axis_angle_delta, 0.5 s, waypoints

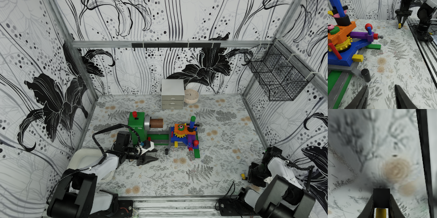R 116 -388 24, 1 4 -100, -92 39 0, 21. L 214 100 120, 8 -93 -36, -100 -8 0, 38. Camera -125 60 884, 64 -1 -77, -1 -100 0

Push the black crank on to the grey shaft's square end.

right position: 0.0 0.0 3.6; rotation: 0.60 0.80 0.03 0.1; gripper: 0.7
left position: 0.0 0.0 0.0; gripper: 3.7
